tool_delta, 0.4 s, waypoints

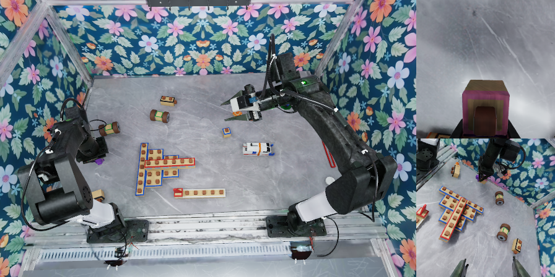R 62 548 422, -90 43 -2, -25 -50 83, 43. L -407 791 390, -12 99 13, 91 5 41, 32. Camera 877, 1 86 51, 100 -1 0

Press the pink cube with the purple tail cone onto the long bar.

R500500500500500500499 L492524481490503544468
